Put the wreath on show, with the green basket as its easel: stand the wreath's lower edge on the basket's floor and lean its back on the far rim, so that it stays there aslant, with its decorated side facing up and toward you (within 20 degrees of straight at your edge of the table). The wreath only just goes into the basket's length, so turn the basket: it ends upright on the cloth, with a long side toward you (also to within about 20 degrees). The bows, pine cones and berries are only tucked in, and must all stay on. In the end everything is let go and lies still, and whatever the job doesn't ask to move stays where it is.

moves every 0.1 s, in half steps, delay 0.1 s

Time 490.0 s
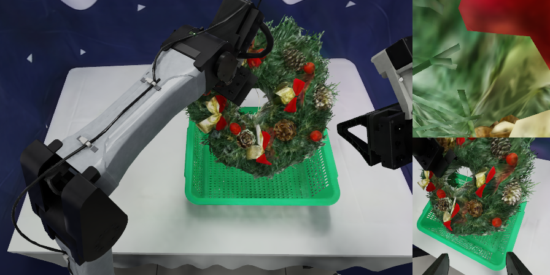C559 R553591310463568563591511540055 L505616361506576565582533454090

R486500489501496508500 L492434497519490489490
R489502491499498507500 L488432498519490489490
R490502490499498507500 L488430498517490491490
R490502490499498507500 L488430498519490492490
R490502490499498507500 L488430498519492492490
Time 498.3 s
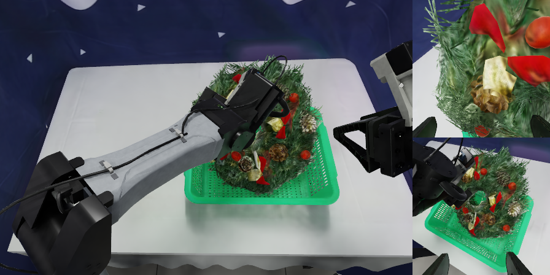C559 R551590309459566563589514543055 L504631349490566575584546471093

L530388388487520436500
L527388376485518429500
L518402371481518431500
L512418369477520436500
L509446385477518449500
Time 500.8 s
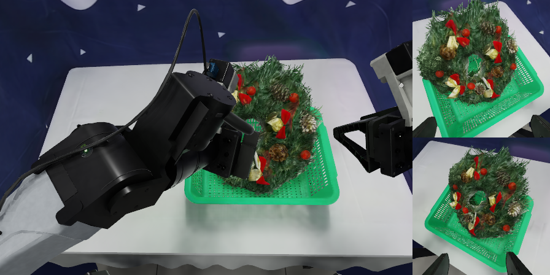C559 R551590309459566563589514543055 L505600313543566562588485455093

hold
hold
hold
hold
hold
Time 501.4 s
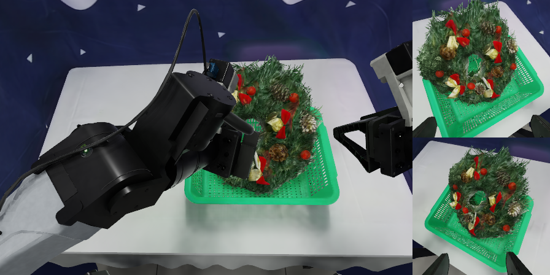C559 R551590309459566563589514543055 L505600313543566562588485455093

done
